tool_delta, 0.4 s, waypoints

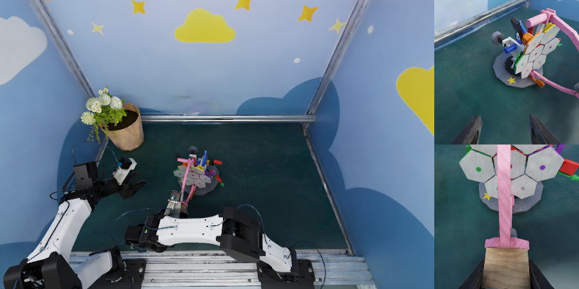R -140 764 301, 15 63 76, 97 4 -22, 38. L -296 700 407, 65 47 59, 67 0 -74, 54. Camera 889, 0 77 63, 100 0 0

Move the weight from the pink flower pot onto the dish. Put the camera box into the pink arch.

R497503501497500494462 L500500500500500500499
